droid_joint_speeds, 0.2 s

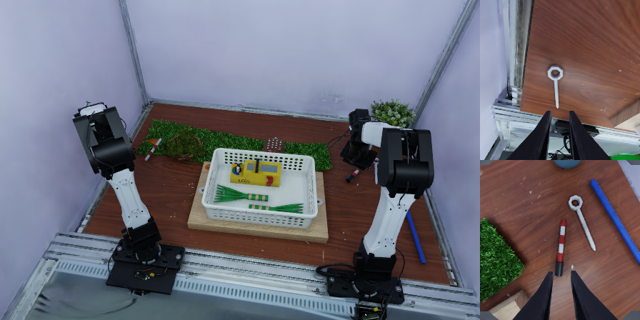R joints 5 103 70 -35 14 32, 404 -312 76, 37 -23 -90, -50 -87 1, 29. L joints 38 95 68 -71 0 15, 197 461 88, -10 -9 -99, 39 -92 4, 28. Camera -440 -13 882, 70 9 -71, 15 -99 1

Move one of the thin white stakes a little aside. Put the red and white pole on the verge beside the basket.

[0.00, 0.00, 0.00, 0.00, 0.01, 0.03, 0.70, 0.00, -0.01, -0.01, 0.01, 0.00, 0.01, 0.70]
